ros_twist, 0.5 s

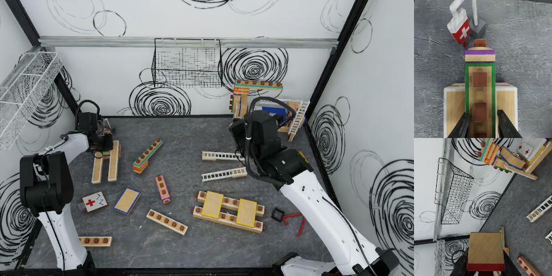R 353 -151 365, 88 22 -42, -32 -38 -87, 31. L 513 370 74, 55 6 -83, 12 -99 1, 31. Camera -131 -49 897, 64 -2 -77, -1 -100 1

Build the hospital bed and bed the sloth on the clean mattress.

right_twist: {linear: {x: 0.000, y: 0.000, z: 0.000}, angular: {x: 0.00, y: 0.00, z: 0.00}}
right_gripper: {position: 0.000}
left_twist: {linear: {x: 0.006, y: 0.001, z: 0.001}, angular: {x: -0.02, y: 0.08, z: 0.00}}
left_gripper: {position: 0.000}
